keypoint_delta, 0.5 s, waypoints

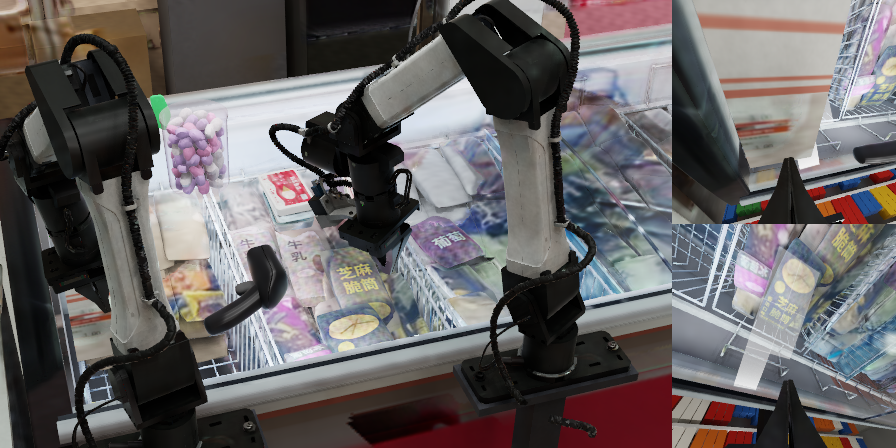R 69 915 1201, 14 99 6, 60 -13 79, 0. L -302 912 1116, 20 98 3, 93 -20 30, 0. Camera 1351, 0 58 82, 100 0 0

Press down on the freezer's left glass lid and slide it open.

R501504497510499497510498497 L499498502497500502497500502
